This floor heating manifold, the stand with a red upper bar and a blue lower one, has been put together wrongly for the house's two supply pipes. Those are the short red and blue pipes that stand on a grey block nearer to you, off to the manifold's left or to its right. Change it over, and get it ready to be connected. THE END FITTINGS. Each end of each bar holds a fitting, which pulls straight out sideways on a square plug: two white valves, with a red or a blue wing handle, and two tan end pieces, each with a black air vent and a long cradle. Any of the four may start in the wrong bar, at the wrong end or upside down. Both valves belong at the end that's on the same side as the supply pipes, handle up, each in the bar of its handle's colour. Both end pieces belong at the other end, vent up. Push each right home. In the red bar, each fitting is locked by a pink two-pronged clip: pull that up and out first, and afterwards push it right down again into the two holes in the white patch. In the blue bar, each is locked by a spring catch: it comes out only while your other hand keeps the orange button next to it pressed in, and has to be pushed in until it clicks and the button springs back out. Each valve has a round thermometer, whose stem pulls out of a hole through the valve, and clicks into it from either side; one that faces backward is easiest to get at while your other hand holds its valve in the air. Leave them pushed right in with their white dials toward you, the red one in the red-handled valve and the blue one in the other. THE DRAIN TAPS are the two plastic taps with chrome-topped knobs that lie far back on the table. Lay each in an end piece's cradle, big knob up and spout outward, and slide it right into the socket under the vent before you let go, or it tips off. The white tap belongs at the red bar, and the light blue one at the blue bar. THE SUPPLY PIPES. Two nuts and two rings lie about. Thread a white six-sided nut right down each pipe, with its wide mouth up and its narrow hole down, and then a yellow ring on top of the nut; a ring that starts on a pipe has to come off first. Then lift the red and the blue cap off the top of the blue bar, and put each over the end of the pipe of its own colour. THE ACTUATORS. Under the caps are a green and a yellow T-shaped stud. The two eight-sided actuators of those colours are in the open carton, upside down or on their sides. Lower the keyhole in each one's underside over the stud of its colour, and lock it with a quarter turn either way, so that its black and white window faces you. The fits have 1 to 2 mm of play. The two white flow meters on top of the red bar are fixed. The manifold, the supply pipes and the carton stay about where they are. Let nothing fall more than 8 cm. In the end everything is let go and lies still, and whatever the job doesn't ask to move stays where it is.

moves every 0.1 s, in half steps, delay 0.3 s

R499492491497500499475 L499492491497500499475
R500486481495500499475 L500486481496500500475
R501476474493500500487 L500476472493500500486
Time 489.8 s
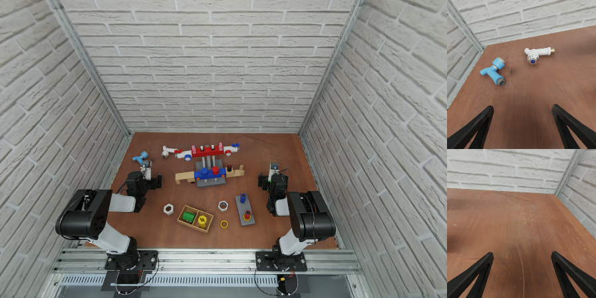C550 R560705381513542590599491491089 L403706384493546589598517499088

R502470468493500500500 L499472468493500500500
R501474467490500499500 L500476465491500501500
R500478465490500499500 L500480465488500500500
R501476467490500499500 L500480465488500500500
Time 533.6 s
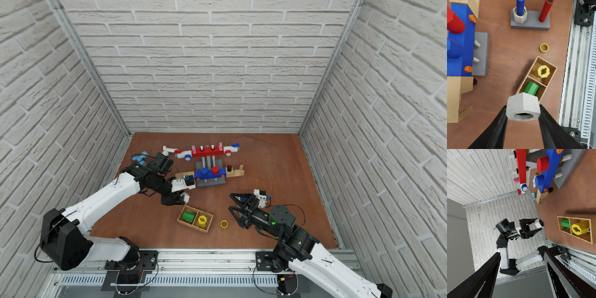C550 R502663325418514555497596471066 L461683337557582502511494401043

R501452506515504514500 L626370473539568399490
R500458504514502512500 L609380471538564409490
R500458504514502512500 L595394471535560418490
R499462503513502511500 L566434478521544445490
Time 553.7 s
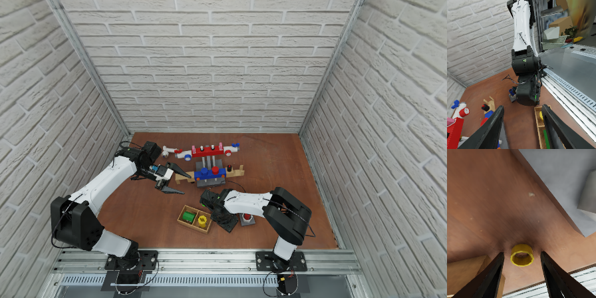C550 R499720321500600499580499440055 L466652335593524473467528410056

R498498501500498500460
R498498501500498500464
R498498501500498500468
R498498501500498500468
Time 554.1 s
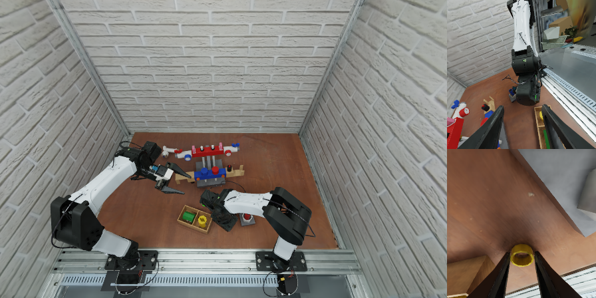C550 R499720321500600499580499440032 L466652335593524473467528410056

R498498501500498500468
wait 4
R503480498
R509462495498500497490
R525432492500504496490
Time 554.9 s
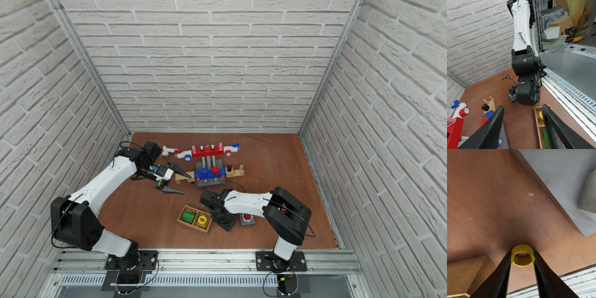C550 R499720321500600499580499440032 L466652335593524473467528410056

R541408491501508495490
R570386495499516494490
R594374501497522490490
R616390510494526487490
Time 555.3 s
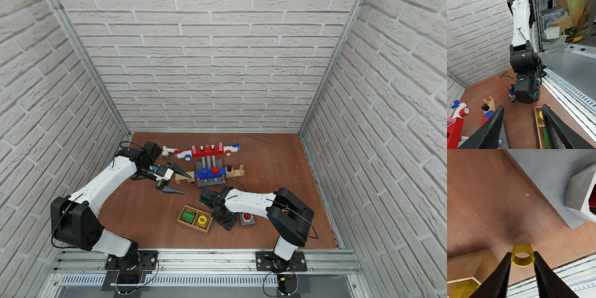C550 R500712321501600499580499440032 L466652335593524473467528410056

R629410508493524485490
R616466514494518490490
R593510523496512498490
R552540520500506500490
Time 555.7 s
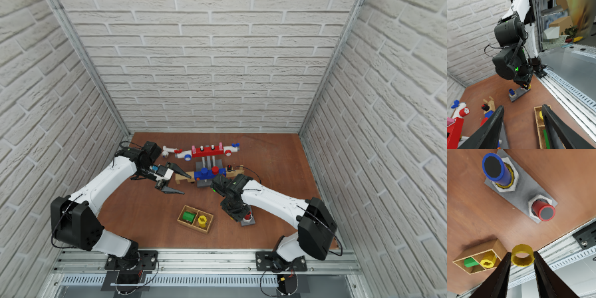C550 R514693325500600500570500429032 L466652335593524473467528410056

R522554513503502501490
R497538511505498504490
R491520512507498503490
R492510510505498504490
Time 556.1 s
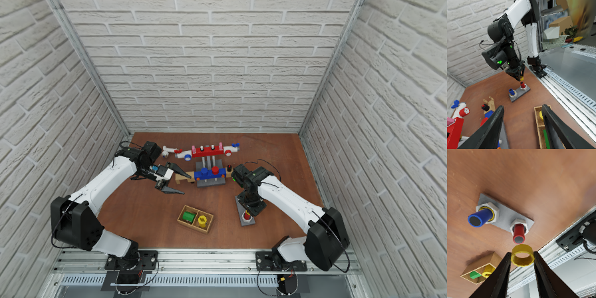C550 R527695327502600497563496423032 L466652335593524473467528410056

R493508504
R497508502
R497508499
R499508498
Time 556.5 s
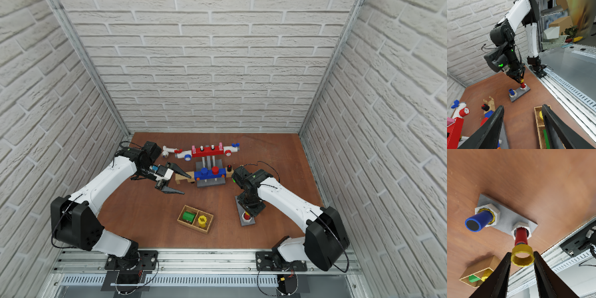C550 R526697329500600499564499423032 L466652335593524473467528410056

R499506498
hold
hold
hold
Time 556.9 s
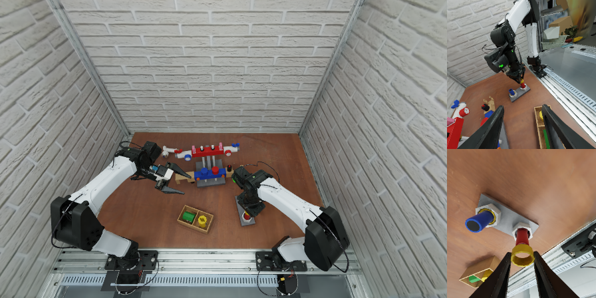C550 R525698329500600500564500423032 L466652335593524473467528410056

R500504500501496497490
R498508501501490497490
R498512501501486497490
R498514501502484496490
R498512501501488497490
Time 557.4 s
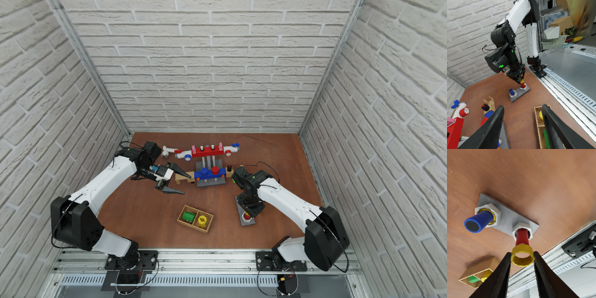C550 R525698329500600500565500424032 L466652335593524473467528410056

R501508502501494497490
R501504502
R503504501
R503506501
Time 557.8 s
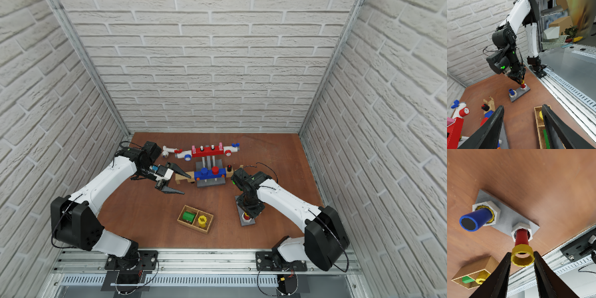C550 R525700328500600500569500428032 L466652335593524473467528410056

R501510502
R501514502
R503518501
R501512502
R501508502
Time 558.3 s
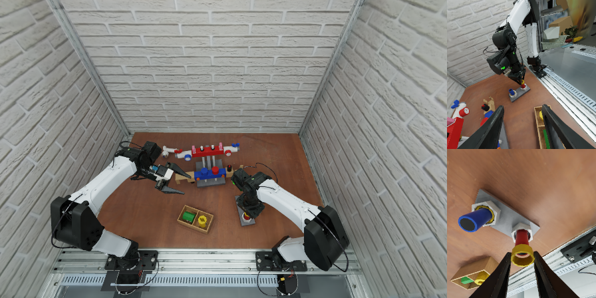C550 R525701328500600499569499428032 L466652335593524473467528410056

hold
hold
R500514504
R499526505502500499490
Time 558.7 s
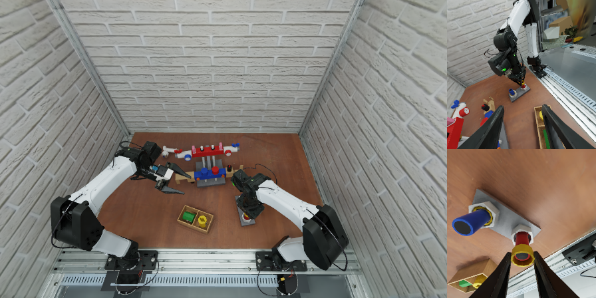C550 R525702328500600500569500428032 L466652335593524473467528410056

R496538509504500500490
R494540513505500501490
R496532509504500500490
R501526502502500499490
R501514502
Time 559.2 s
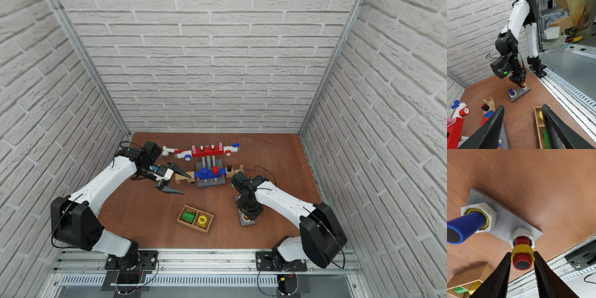C550 R525708328500600499569499428032 L466652335593524473467528410056

R501506502
hold
hold
R501500502501500497518 L507516524497496514489
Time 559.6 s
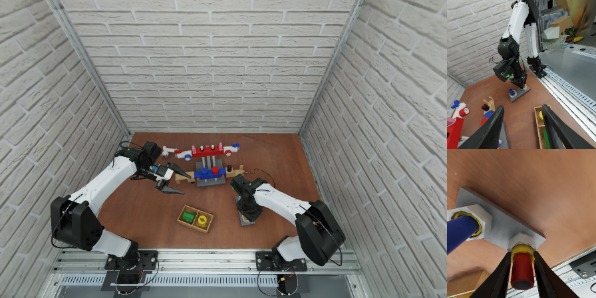C550 R525711328500600500569500428032 L466652335593524473467528410056

R503500501501500497518 L514530546495492526489
R501500502501500497517 L527556596491478550493
L542576638489464567500
R503480498499500498500 L547592663487448576500
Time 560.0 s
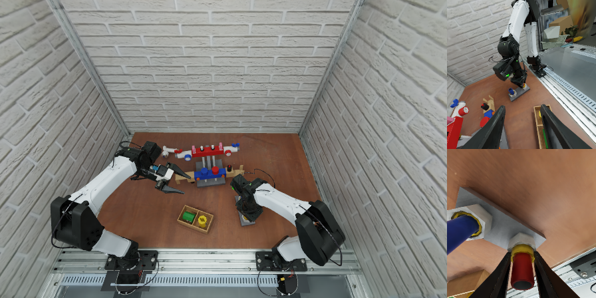C550 R525711328500600500569499428049 L466654336592528474467525409046

R508460493496502498500 L548596672489436579500
R510434489495502496500 L545594667492426575500
R511414487495502496500 L546588664497420572500
R502416496500502500500 L538586643499420564500
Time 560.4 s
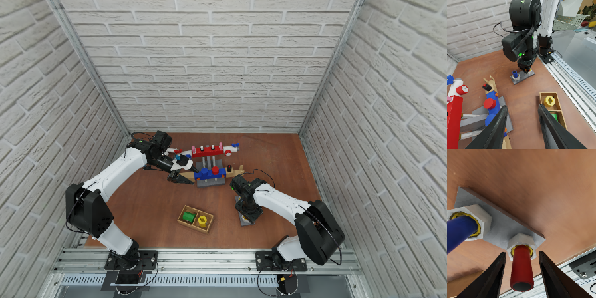C550 R526710328502600498570497428050 L473666354581557484475508403046

R498428504505500504500 L532582626504422556500
R498454501 L528566581501448537500
R500472500 L531546547500472519500
R501480497 L523522530501486506500
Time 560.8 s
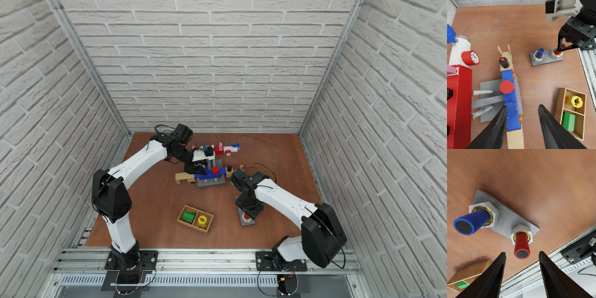C550 R525699329502600499570498428050 L481679372558582503505501400046

R500482500 L517508527504490502500
R498482501 L511502526504492500500
R498482501 L511502526506494499500
R498484501 L510504524504496500500
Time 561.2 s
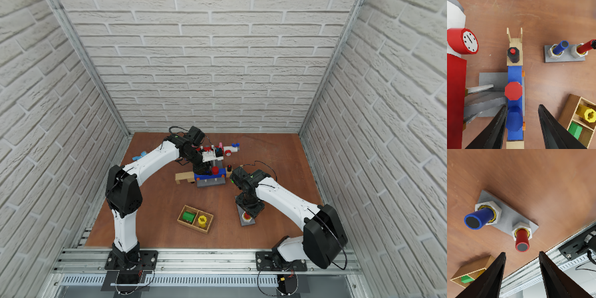C550 R525698328502600499570498428050 L484685374549587506514499401046

R498488501 L509504523504496500500
R500496500 L508504521
L507502515
L506498510
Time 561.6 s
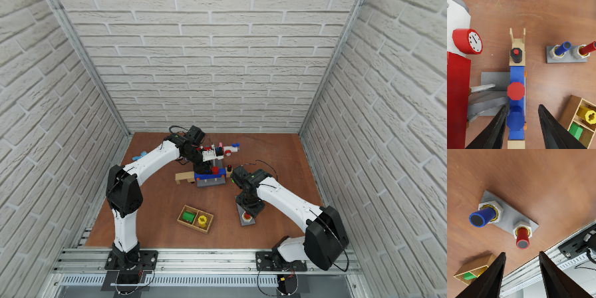C550 R525696329501600500570500428050 L485685376549587508516500401046

L504496507
L502496503
hold
hold
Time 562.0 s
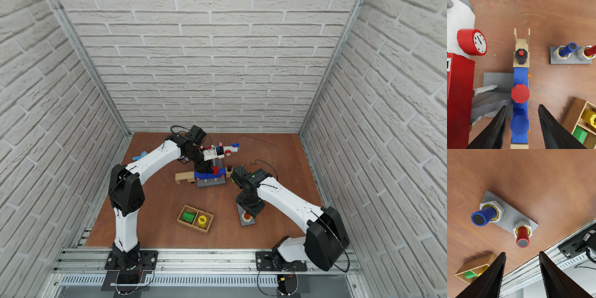C550 R525696329501600500570500428050 L485685377549587509517501401046

hold
L504508502500502500500
L509516504499506503500
L512522504499508503500
L512528504498508504500
L506522499498508504500
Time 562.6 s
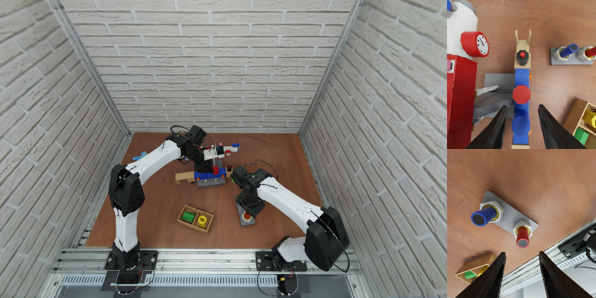C550 R525696329501600500570500428050 L486686378549586510517502401046

L504510495499506503500
L507510496
L511514498502504499500
L514522501
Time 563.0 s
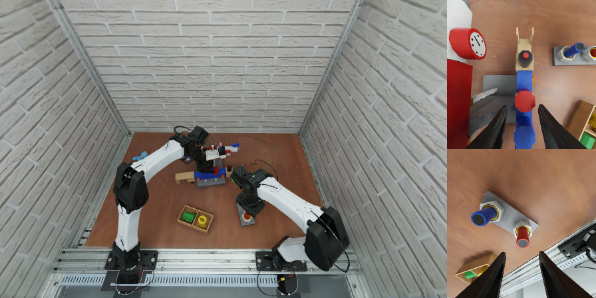C550 R525696329501600500570500428050 L487689379548587508516501401046

L516528504
L514536501
L512540497
L506532491
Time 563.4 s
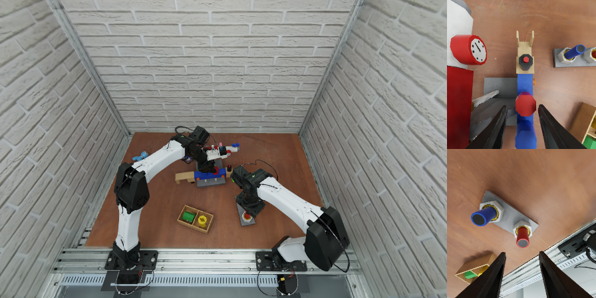C550 R525696329501600500570500428050 L489689380550586510515503401046

L499526487496502505500
L494522487496500505500
L494518490495500503500
L494518490495500503500
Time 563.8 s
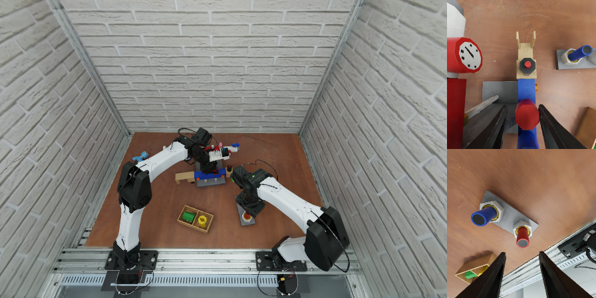C550 R525696329501600500570500428050 L491692380550586509514503401046

L495516489495500503500
L494516490495500503500
L494516490
L494514490
L498508492
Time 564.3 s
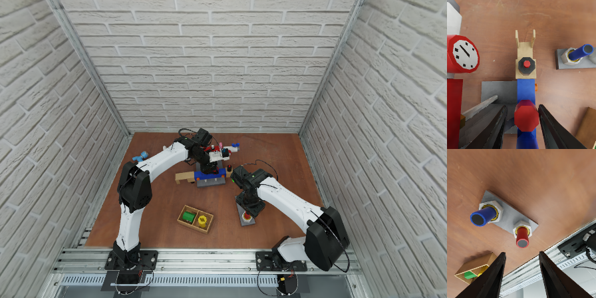C550 R525696329501600500570499428050 L491693380549586509514503401046

L500502496
hold
hold
L500498500500500500460
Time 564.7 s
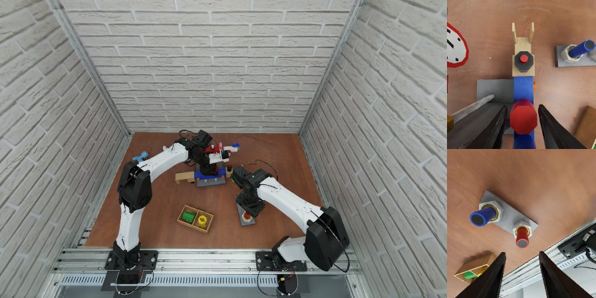C550 R525696329501600500570499428050 L490695379548587508514501401046

L500498500500500500460
L500498500500500500468
L500498500500500500468
L500498500500500500468
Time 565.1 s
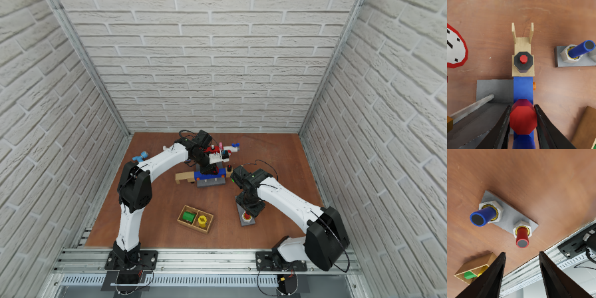C550 R525696329501600500570499428050 L490695379548587508514501401032

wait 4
L498482497
L496468493497500502490
L498452497498500501490
L501440502502500499490
L500462500
L496484498
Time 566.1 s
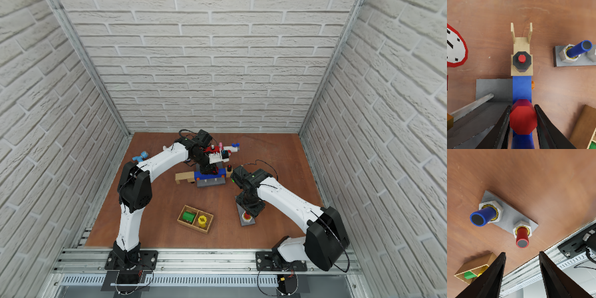C550 R525696329501600500570499428050 L490691379548587507514501401032

L495498496
hold
hold
L501496502
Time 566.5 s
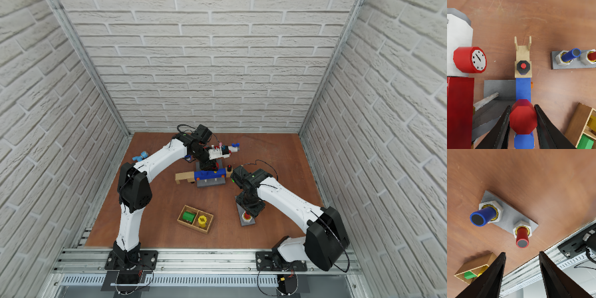C550 R525696329501600500570499428050 L490687379548587508514501401032

L501496502
hold
hold
hold
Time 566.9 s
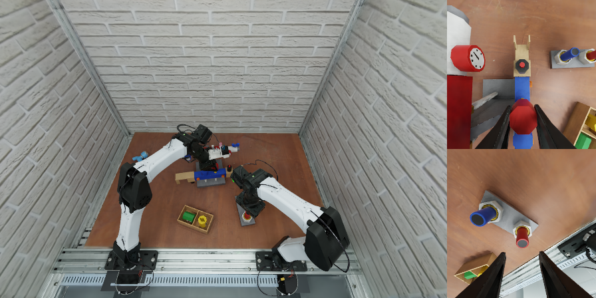C550 R525696329501600500570499428050 L490687379548587507514501401032

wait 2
R520486502500498500500 L508484486503506498490
R541472506499496503500 L515466470506510499490
R587466501499488503500 L543458432505522497490
R623462495498480504500 L566448397505532497490
R646472486496474500500 L584458377506538494490
R653490478492468498500 L592468370506538491490
R638502477491466496500 L590482375506536491490
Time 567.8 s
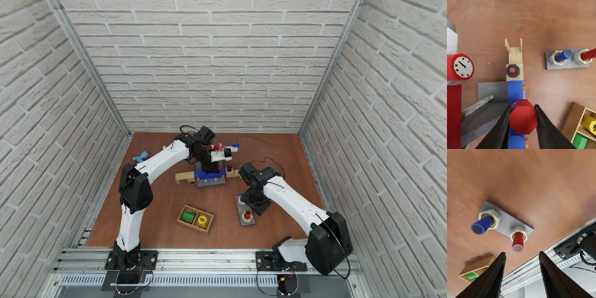C550 R536692331499600502567502426050 L496687371547588503506499400032

R625504483495468496500 L589500381504534491490
R592500489499480498500 L590512382504532491490
R569500494501494497500 L589524385502530492490
R536500497 L580540400499526494490
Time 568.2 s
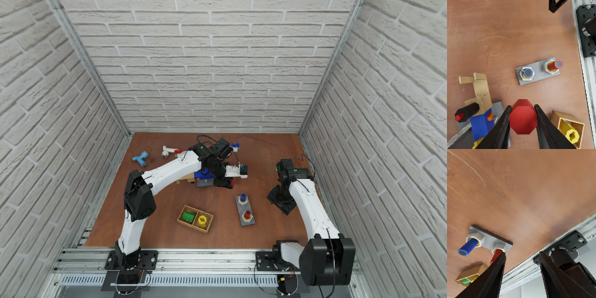C550 R561691330499600499568500427050 L512686349548588493484501401032

R516500500501494497500 L570554418498524497490
R508500502501492497500 L541566452497514502490
R505500501501494497500 L517566478497506502490
R505500501 L502542496
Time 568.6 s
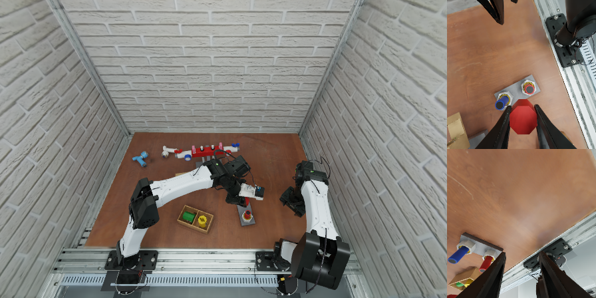C550 R569691328499600499568500427050 L526689329548586486467503406032

R505500501 L501524502
R505500501 L505508504
R505500501 L505506504
R504500502 L501506502
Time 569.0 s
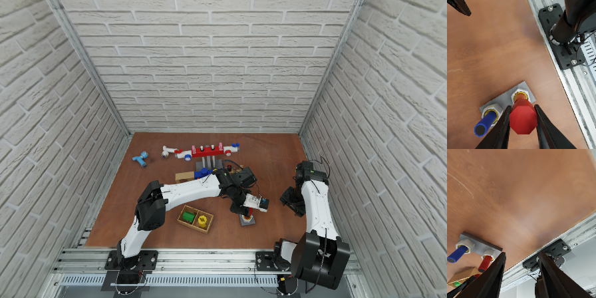C550 R569691328500600499569500428050 L527697326545587483465501406032

R503500501 L501506502
L500506500
L498504501
hold
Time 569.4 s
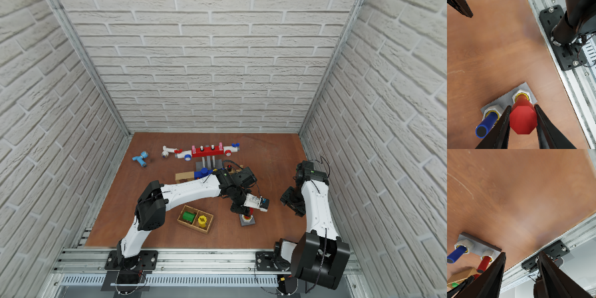C550 R569691328501600500570499429050 L528697327547587484465502406032

hold
hold
hold
hold
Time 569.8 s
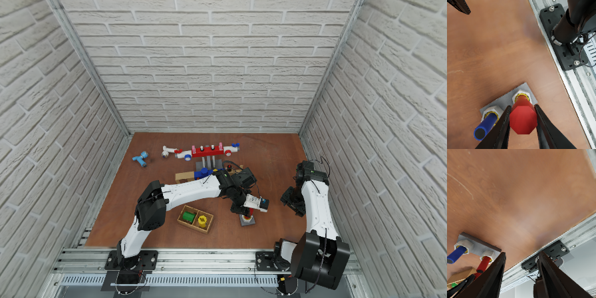C550 R569691328501600500570499429050 L528697327547587484465501406032

hold
hold
L498506501499500503490
L498514504500500504490
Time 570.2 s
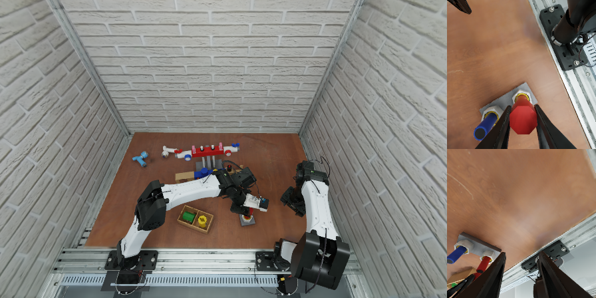C550 R569691328501600500570499428050 L528697327547587483465501406032

L498512504
L497512502
L498510501
L498508501
L498508501
L498508501
L498506501
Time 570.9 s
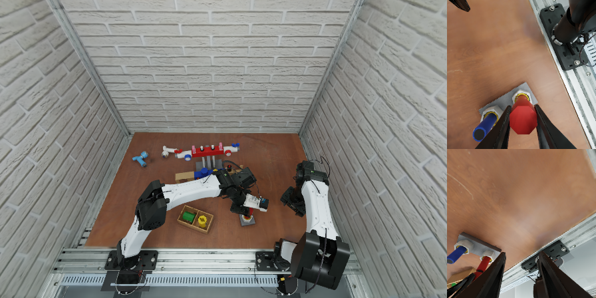C550 R569691328501600500570499428050 L528698327547587483465501406032

L498504501
hold
hold
L502496503
L502496503
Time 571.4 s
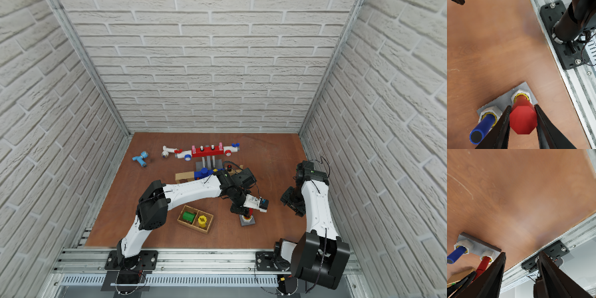C550 R569691328501600500570499428050 L528699327545587482465499406032

L502496503
hold
hold
hold
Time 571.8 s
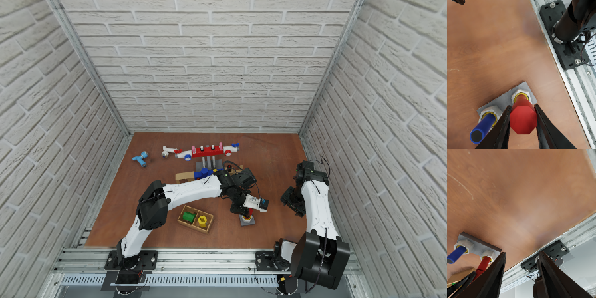C550 R569691328501600500570499428050 L528699327545587483465500406032

L501502502
L501508502
L503510501
L503512501
L503518501
L500520500
L500518500
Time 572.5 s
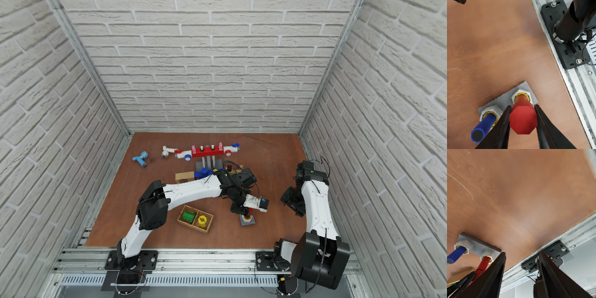C550 R569691328501600500570499428050 L528699327545588483465500406032

L497518499
L499514498
L499512498
L497512499
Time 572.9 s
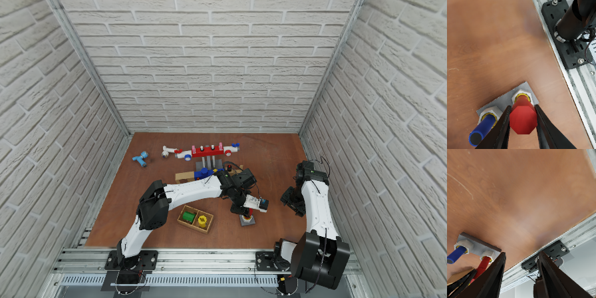C550 R569691328501600500570499428050 L528700327545588483465500406032

L497512499
L499510498
L500506500
hold
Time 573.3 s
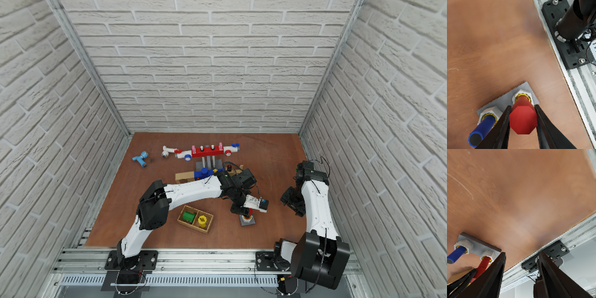C550 R569691328501600500570499428050 L528701327545588483465500406032

hold
hold
hold
hold
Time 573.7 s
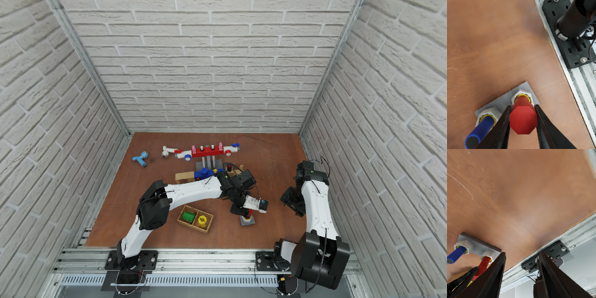C550 R569691328501600500570499428050 L528702327545588484465501406032

L500506500
L502512499
L502516499
L500518500
L502514499
L502508499
L502504499
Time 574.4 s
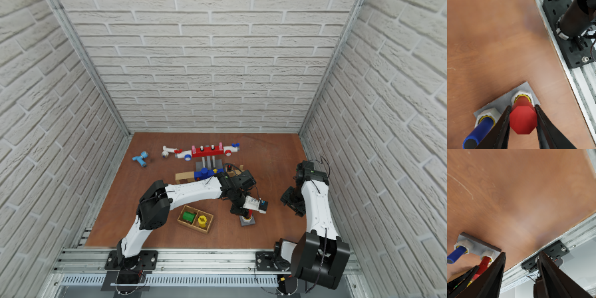C550 R569691328501600500570499428050 L528704327545588484465501406032

hold
hold
L500502500500500500518
L499504498498500501518
